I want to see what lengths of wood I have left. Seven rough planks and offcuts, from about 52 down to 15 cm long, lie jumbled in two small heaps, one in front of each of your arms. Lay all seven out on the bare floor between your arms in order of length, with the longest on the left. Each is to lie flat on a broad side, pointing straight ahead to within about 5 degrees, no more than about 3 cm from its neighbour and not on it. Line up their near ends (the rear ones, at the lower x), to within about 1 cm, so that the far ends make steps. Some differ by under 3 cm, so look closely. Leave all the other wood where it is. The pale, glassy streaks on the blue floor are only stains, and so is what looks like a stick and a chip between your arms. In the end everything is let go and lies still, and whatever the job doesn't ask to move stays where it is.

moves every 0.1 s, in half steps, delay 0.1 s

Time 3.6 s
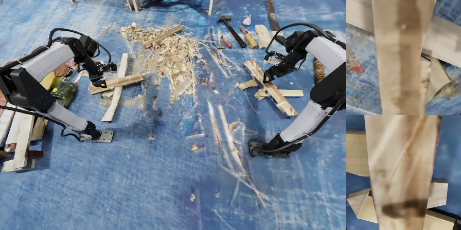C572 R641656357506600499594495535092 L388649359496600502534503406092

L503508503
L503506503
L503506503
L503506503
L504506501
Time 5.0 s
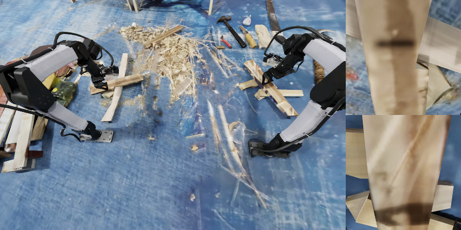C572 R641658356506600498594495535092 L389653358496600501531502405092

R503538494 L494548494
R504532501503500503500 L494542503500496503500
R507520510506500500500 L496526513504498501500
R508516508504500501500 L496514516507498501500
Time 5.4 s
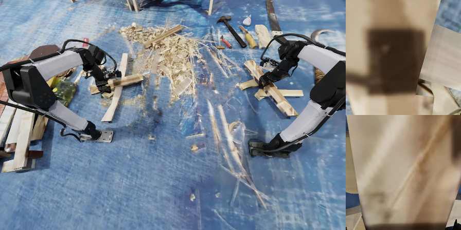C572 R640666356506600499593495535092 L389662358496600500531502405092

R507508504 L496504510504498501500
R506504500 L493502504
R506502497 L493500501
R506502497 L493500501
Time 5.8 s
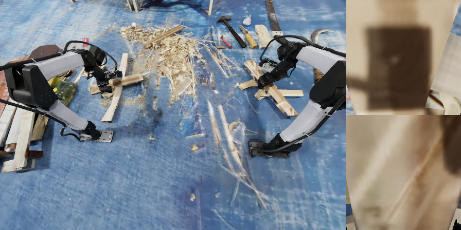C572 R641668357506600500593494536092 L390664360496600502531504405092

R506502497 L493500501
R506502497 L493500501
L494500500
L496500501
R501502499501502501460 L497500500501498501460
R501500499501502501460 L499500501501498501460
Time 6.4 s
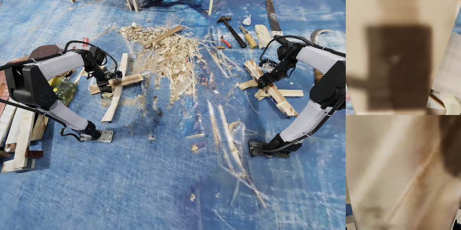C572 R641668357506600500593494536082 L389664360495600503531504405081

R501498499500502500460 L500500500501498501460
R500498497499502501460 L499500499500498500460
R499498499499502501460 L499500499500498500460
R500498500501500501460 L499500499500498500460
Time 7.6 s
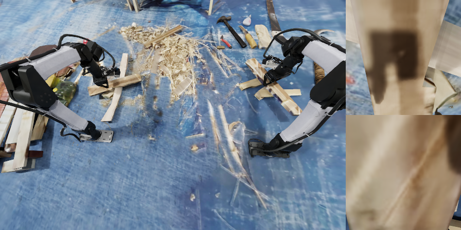C572 R641661355504600495593498536065 L389656359494600499531501405036

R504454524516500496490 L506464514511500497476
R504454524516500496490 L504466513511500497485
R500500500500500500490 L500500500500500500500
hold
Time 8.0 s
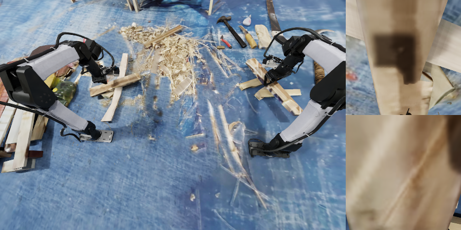C572 R640660354504600495593498536065 L389654359494600499531501405000

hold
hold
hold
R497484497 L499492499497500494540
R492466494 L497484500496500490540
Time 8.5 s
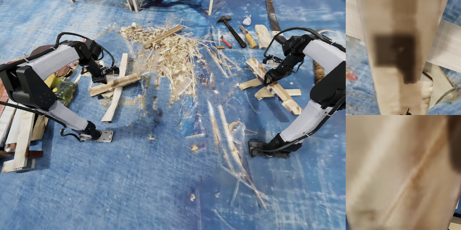C572 R640660354503600494593499536065 L389654359494600499531501405008

R465462487500496500490 L499480504496502484540
R439458490508492500490 L500478514499502479540
R421456486511488500490 L503482514499504476539
R405454476511480503490 L504488513497506477519
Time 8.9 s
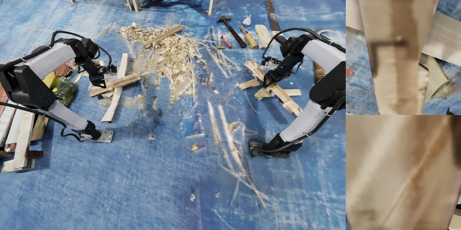C572 R638659351503599489593501536065 L387653358497600496533497405067

R405456473513476507490 L506492511497506480505
R408462470513474507490 L507494510496506482500
R438468480511480506490 L507496510497506486500
R436470482510474507490 L508502511500504489500
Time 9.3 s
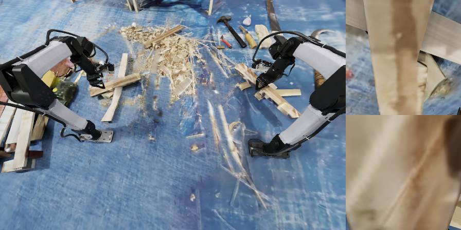C572 R622656345502599490588503548065 L386651358505600494532492405086

R429472477511466508490 L510506510500504492500
R434472479511466508490 L507508507500504492500
R422470476511460511490 L506508506499504493500
R421470475511458511490 L506508506500502494500
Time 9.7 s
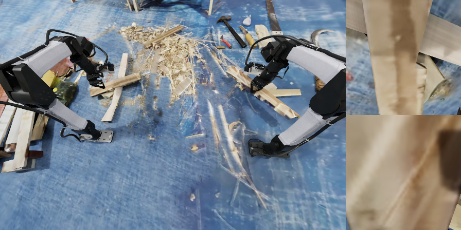C572 R613656342500600491580506560065 L387651358507600493531491405086

R432472477511464508490 L504508507500502494500
R426472475511462511490 L504506504500502494500
R422472473513458513490 L504508504499502496500
R434474476511464511490 L504508504499502496500
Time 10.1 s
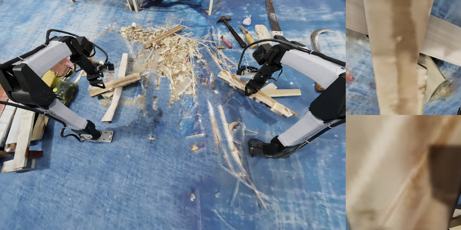C572 R602655338498600492568508573065 L387651359507600494531492405086

R425474473511460514490 L503506503
R422474470511458514490 L501504501
R434474473511464511490
R425474470511460514490
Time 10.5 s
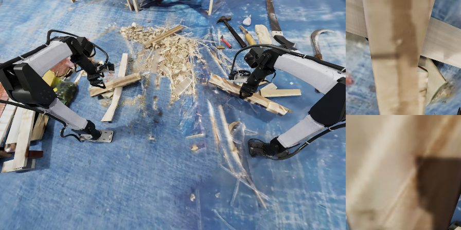C572 R593654334495600493555509583065 L387652359509599493530491405086

R422474470511458514490
R434474473510464513490
R426474469511460514490
R421474469513458516490
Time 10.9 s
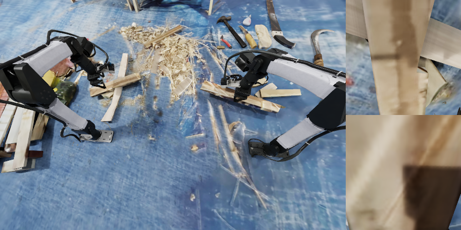C572 R581654329493599493536509593065 L387652359509599493530491405086

R429474472513464513490
R426474466511462514490
R422474467513458516490
R432474472511464514490
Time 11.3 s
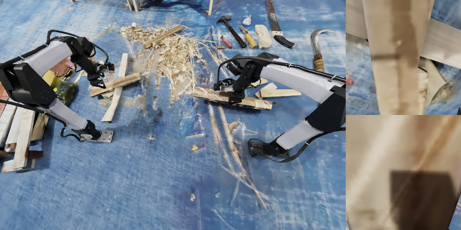C572 R570654325490599495518507598065 L387652359509599493530491405086

R426472469511460514490
R419472470513458516490
R426472477513464516490
R418472477514462517490
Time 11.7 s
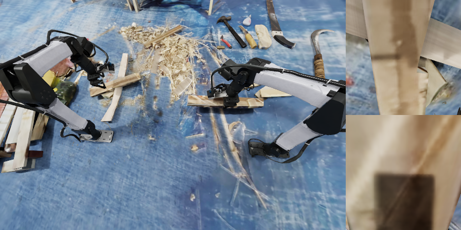C572 R560653319488599495499505600065 L387652359509599493530491405086

R411472479514458517490
R418472483513464516490
R414478479513460516490
R411482476511458514490
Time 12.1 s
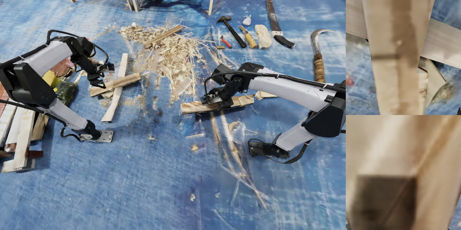C572 R550652315484599497481500598065 L387652359509599493530491405086

R421482480511464514490
R415480475511460514490
R409480475514458514490
R419480479513464513490
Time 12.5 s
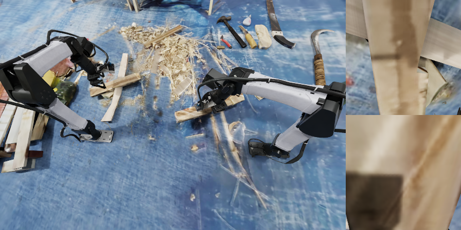C572 R540652311482598497464496593065 L387652359509599493530491405086

R415480475514460514490
R412480475514458514490
R421478480514464514490
R415480475516460516490
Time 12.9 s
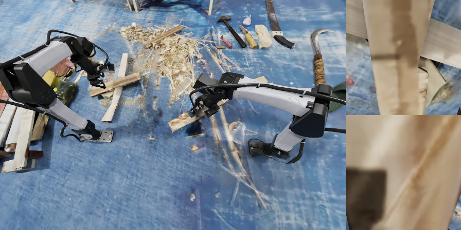C572 R529652306479598497448491585065 L387652359509599493530491405086

R409478472517458514490
R419478479517464514490
R417478473518462516490
R414478473518458516490
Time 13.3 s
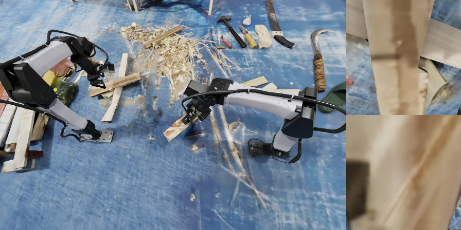C572 R519653301476597497434485573065 L387652359509599493530491405086

R421476480518466516490
R417478473518462516490
R412478472521458516490
R422476476520464514490
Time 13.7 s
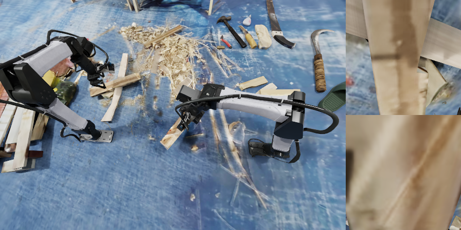C572 R509653297472596498423479560065 L387652359509599493530491405086

R418476472520462514490
R412476469521460516490
R424474475518466516490
R424478469518466513490
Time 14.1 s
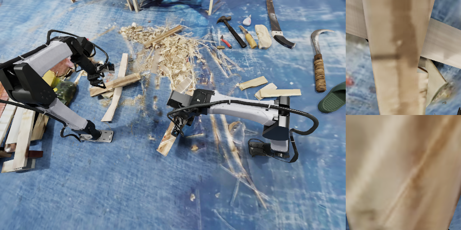C572 R499653293468595499415472544065 L387652359509599493530491405086

R414476467518466516490
R408474467520466517490
R411488462518470516490
R411498459516474516490
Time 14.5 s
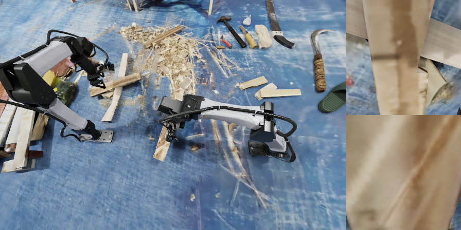C572 R487654289464593500410466528065 L387652359509599493530491405086

R411506459516478516490
R432498469513484513490
R462514476510488504490
R483520483507490499490
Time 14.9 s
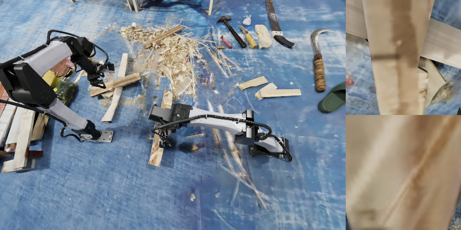C572 R477659284461592500409462518065 L387652359509599493530491405086

R490524490507492499490
R492522489507494499490
R486518489507494501490
R483520489506494503490
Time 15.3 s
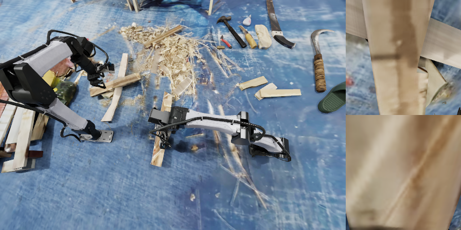C572 R477666283465594500407466516065 L387652359509599493530491405086

R482524487504494501490
R484522487504496501490
R483514489504496504490
R480498489503496506490
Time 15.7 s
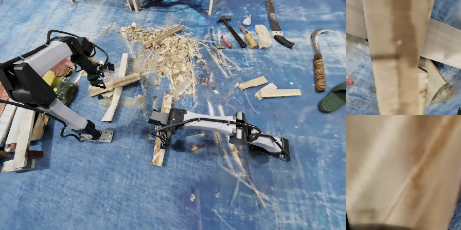C572 R477671283467594501407467514065 L387652359509599493530491405086

R486504486
R486508486
R486514486
R486514486
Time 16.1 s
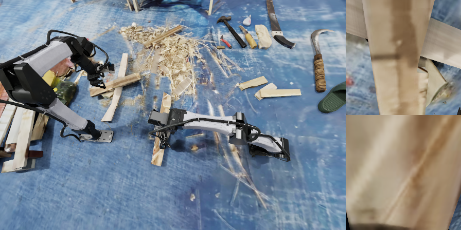C572 R476671284466594501407466514065 L387652359509599493530491405086

R486514486
R486514486
R486514486
R486514486
R486514486
R489514486
R493514487
R497514489
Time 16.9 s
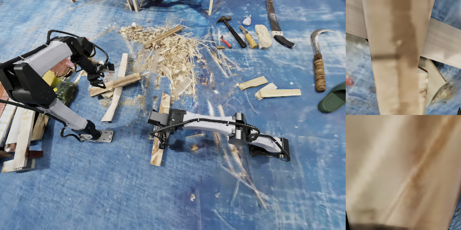C572 R474671283464593501408464514065 L387652359509599493530491405086

R501514490
R503514492
R503514492
R503514492
R503514492
R503514492
R504514493
R504514493
R504514493
R504514493
R504510493499500496514 L503512489
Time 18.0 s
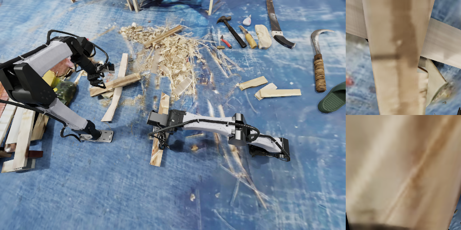C572 R474671283463593502408463513064 L387652359509599493530491405086

R504506493499500496514 L503524477496500501500
R504504493499500496512 L503538472497502503500
R508502500 L504544482503500503500
R511490506497502497500 L504538496508500503500
